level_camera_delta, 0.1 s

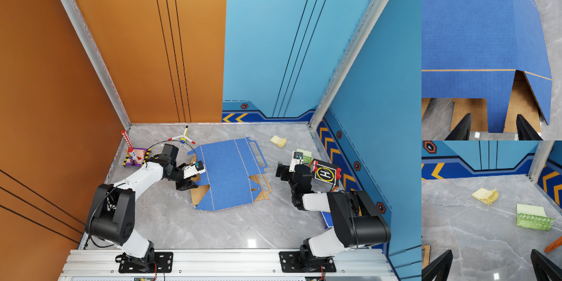R 369 790 522, 15 38 91, 99 -2 -15, 93. L -81 785 435, 63 76 14, 19 2 -98, 51. Camera 875, -1 76 65, 100 1 0

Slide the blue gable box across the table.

R500500500 L502516498498498500501
